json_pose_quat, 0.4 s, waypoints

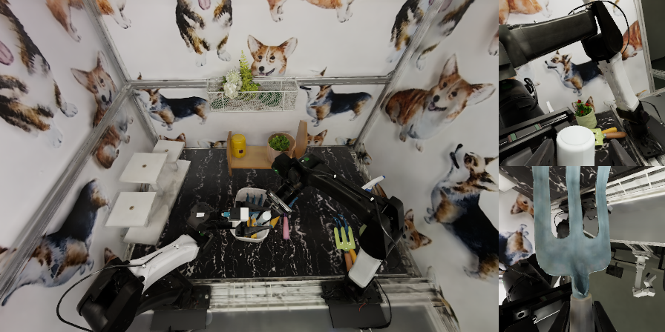R 175 16 261, -51 70 -50, -68 -69 -26, 20. L 155 7 309, -6 -98 17, -95 1 -31, 45. Camera -114 66 872, 64 -2 -76, -3 -100 0
{"right": {"position": [0.175, 0.016, 0.261], "rotation": [0.290, -0.824, 0.268, 0.405], "gripper": 0.020}, "left": {"position": [0.155, 0.007, 0.309], "rotation": [0.467, 0.360, -0.535, 0.605], "gripper": 0.045}}

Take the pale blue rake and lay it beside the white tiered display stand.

{"right": {"rotation": [0.290, -0.825, 0.268, 0.405], "gripper": 0.045}, "left": {"position": [0.163, 0.003, 0.305], "rotation": [0.465, 0.380, -0.527, 0.601], "gripper": 0.000}}
